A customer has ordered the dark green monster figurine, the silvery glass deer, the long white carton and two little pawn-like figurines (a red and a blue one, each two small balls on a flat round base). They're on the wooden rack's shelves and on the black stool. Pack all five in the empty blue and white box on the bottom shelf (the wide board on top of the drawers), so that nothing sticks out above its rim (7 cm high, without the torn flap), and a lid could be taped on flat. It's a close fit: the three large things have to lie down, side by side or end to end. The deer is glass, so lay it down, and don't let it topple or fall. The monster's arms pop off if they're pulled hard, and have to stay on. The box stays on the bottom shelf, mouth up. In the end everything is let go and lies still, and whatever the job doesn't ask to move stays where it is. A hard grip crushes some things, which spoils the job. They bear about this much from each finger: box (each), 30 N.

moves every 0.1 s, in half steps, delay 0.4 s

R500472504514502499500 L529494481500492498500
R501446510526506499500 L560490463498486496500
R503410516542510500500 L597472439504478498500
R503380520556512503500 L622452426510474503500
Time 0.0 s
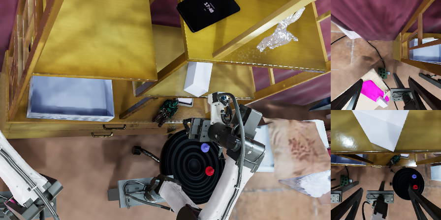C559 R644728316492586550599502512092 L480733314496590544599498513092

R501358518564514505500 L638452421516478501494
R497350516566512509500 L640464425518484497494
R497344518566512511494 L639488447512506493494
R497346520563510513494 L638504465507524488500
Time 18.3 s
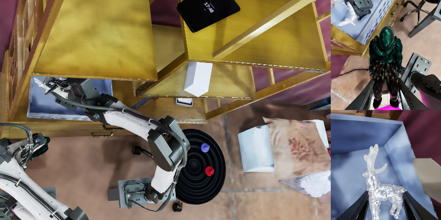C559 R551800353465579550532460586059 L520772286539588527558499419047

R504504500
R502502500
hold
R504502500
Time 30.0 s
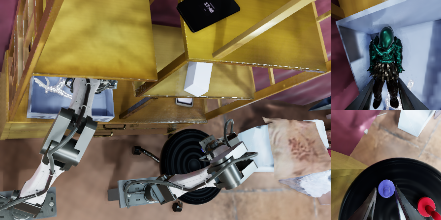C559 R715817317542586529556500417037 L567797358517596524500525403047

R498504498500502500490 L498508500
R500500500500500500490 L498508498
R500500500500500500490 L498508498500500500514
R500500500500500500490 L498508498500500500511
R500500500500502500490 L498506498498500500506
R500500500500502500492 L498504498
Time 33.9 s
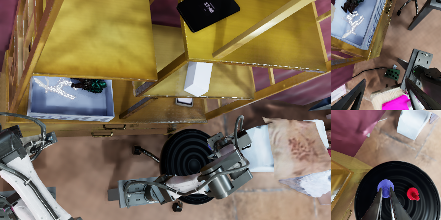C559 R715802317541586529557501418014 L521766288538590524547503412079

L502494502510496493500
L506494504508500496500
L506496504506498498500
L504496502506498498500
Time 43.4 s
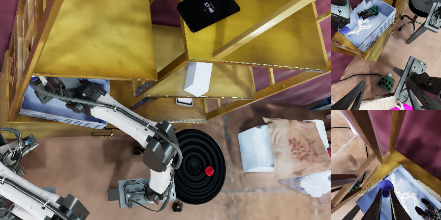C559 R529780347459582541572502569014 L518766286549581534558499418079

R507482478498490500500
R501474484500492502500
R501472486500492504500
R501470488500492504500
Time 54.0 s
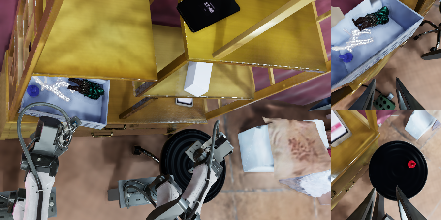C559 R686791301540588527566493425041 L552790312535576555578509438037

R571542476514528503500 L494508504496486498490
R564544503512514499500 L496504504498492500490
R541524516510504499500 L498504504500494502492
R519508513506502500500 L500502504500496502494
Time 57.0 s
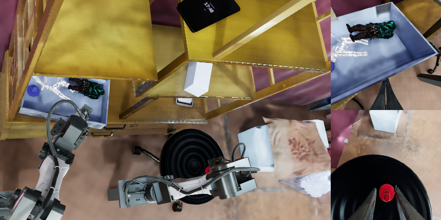C559 R723814292551584517531501405037 L564796321533573560588499453000

R479518489496502506492 L515480525506496498500
R486512491498500504492 L503492512504496500500
R492484494498500502492 L496476500
R498456498500500500492 L491460486
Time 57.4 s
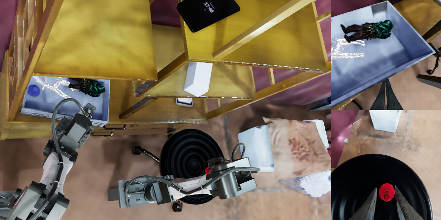C559 R722815292550585517531501405033 L567797323533573560588499453000

R508432500500500494492 L490420493508508500514
R528410507505500486492 L497388510512518501507
R534408510505500486492 L499376528508534504506
R534410510505500486494 L496374538506546506500
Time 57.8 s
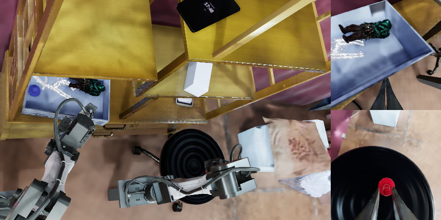C559 R716817290543589515530501405021 L566796321531574559589500454000

R532430510503500486500 L491410556503558510507
R532448510503500486500 L492442576501568510500
R528462507503500488500 L488470583497574514506
R524466507503500490500 L488474585499578512505
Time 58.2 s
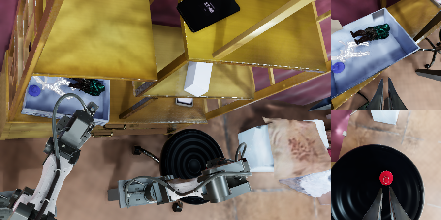C559 R716808290543589515530501405010 L562783321532578553584502446011

R524466509503500488500 L487468591503580510506
R526466509505500488500 L485468593505580510500
R522470507503500490500 L483472591508574508506
R516480505502500492500 L481476589508570508500
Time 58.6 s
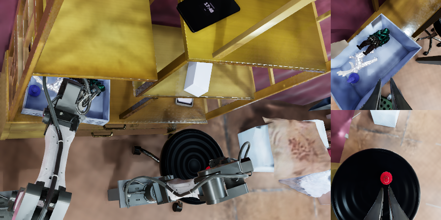C559 R717806290544589515530501405009 L558780332539586533565500424019

R508490502 L486490573508560506500
L491504560506550504500
L502528534504534500500
L513544521504520498500
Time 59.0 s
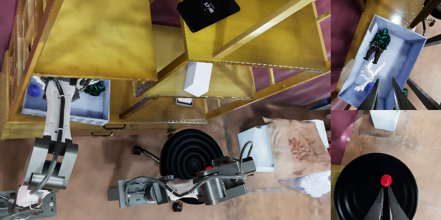C559 R720802291548586516530501405009 L554778345541591512535497406026

L512532509502510498500
L508520496498506498500
L504512494
L504510496
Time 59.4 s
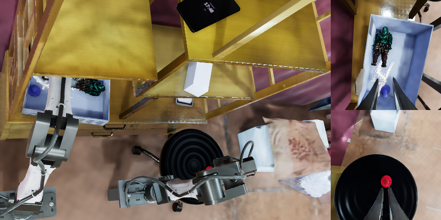C559 R720802291548586516530501405009 L554782352540591505516499401026

L504508496
L504508496
L504508496
L504506498
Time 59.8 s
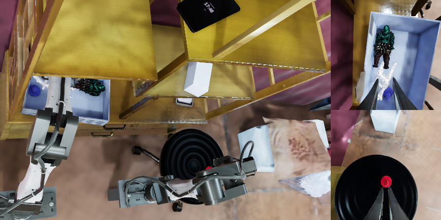C559 R720802291548586516530501405009 L554784352540591505515499401026

L504502498
L504500498
L504496498
L504498498
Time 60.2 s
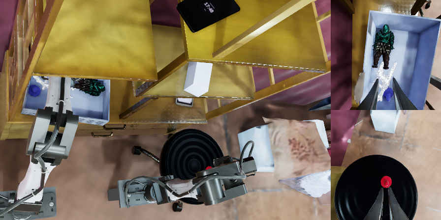C559 R720802291548586516530501405009 L554785352540592504514498401026

L502498498
hold
hold
R484530495498500506517 L506494500510502505508
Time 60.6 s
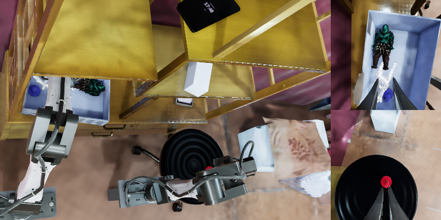C559 R720802291548586516530501405009 L554785352541591504514498401026

R471558488497500510517 L510490503520504509508
R465576486495500514522 L516486505531506516513
R461588486495500518514 L514472509539506522510
R476574491495500512506 L509466510543504526513
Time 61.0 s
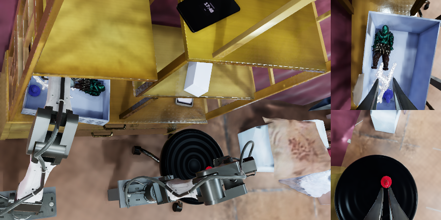C559 R721801291550585517530501405016 L555786352541591504513498401030

R488560493498500508500 L505472510541504526508
R494554496498500506500 L499486510533500524508
R496554496498500506500 L495494512527498521505
R486548493497500510500 L491504516517496517500
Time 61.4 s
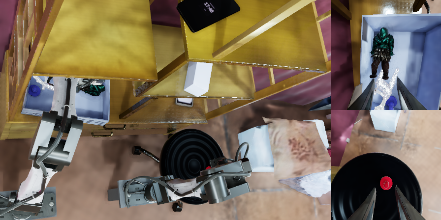C559 R720809291550585517530501405038 L560788353536592516506515401047

R478540491495500512500 L491510518511494513500
R478530491497500510500 L491500518510494508500
R478528491497500510500 L489500511506494506500
R478530491497500510495 L490500507504494506500
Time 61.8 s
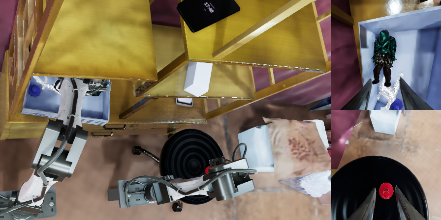C559 R723813292552584518530501405038 L562791353529592525500526404055

R476530491497500510495 L490498509504494506500
R480524493497500510490 L490498509504494506500
R488514497498500506490 L490498509504494504500
R496506500498500502490 L492496508504494504500
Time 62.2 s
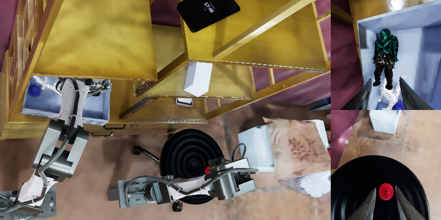C559 R722813291552584517530501405036 L562791354528592528500529404055

R496504500500500502490 L494498504
R496502500500500502490 L496498502
R498502500500500502491
R498502500500500502493
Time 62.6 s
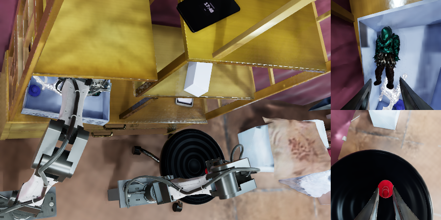C559 R720816291549586516530501405023 L562791355525592529501530405055

R498502500500500500494
R498502500500500500495
R498502500500500502495
R498502500500500502505 L502496500
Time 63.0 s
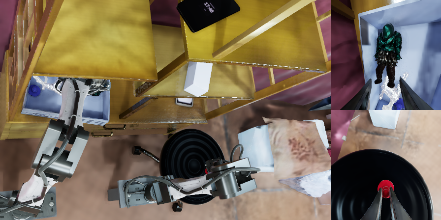C559 R720816291549586516530501405014 L561791355524592530502530405055

L502496500
hold
hold
hold
hold
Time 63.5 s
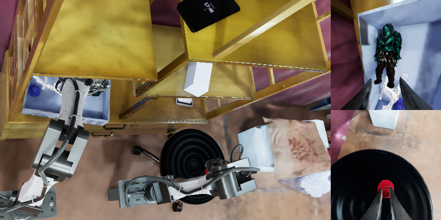C559 R720816291549586516530501405014 L561791355524592530502530405055

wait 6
R514466505500500494500 L504506504
R526432507503500490500 L506516508
R522420507503500490500 L508526508
R524410507505500486500 L506536506
R524412507505500484500 L506548502492500502500
R518420507505500486500 L506556502492500502500
R522436507505500486500 L504552500490500501500
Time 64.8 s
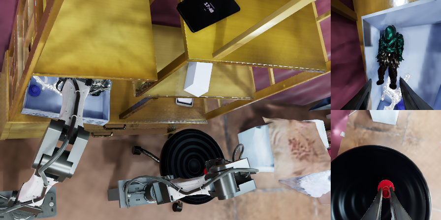C559 R718814290543589515530501405014 L562790357525591533502534406055

R528448509505500484500 L500542496490500501500
R530456510505500484500 L498534496492500502495
R528460509505500486500 L498528496494500502495
R528460509505500484500 L498528496494500502490
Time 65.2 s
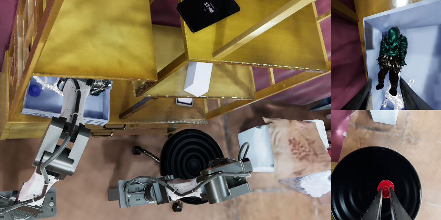C559 R716807289542589514530501405014 L563793358525591533502534406055

R528460509505500484500 L498528496492500502490
R522466507505500486500 L498528496494500502495
R518478505503500490500 L498526496494500502495
R510490505 L498526496492500502495
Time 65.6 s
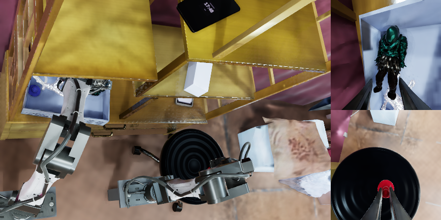C559 R717806290543589514530501405014 L563794358525591533502534406052

R504496502 L498526496494500502505
L504506500498492506500
L508486506499486512500
L508486498495474510500
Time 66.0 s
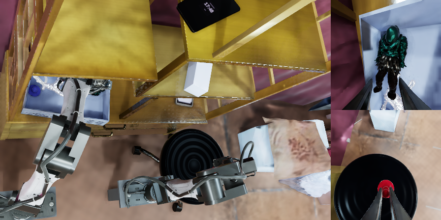C559 R720802290548586516530501405014 L563794358525591533502534406052

L508488494492464504500
L505500482486458497500
L502510470482454495500
L504512468482452491500
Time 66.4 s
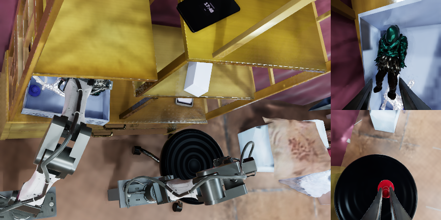C559 R720802291548586516530501405014 L563794357520593533505532405052

L504516468481450489500
L504520464479452487500
L504524462477452487500
L502526466479464489500
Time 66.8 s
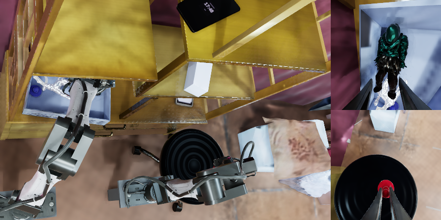C559 R720802291548586516530501405014 L564794355514594531522528407051

L500526468480472491500
L499526472482480493500
L497528474484484495500
L495526476486488497500
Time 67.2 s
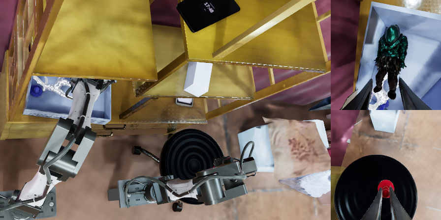C559 R720802291548586516530501405014 L565794354512594531538524411051

L495528476486492497500
L495528476486492497500
L495528476486494499500
L500508494494496498500
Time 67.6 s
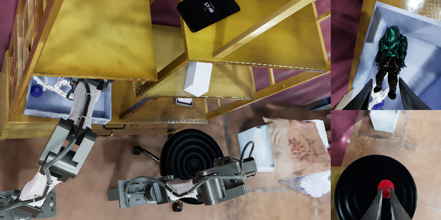C559 R720802290548586516530501404014 L565794353512595530544522413051

L505482516506500498500
L507474520508502500500
L509468520512502505500
L508480504510496507500
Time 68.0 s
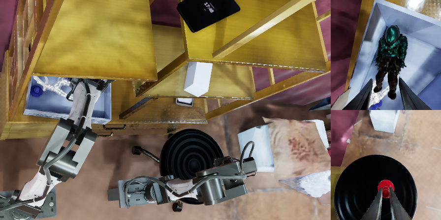C559 R720802290548586516530501404014 L565794352513595529546520414051

L505492488510490508500
L505494480512484505500
L503494476514480503500
L501490480508484500500
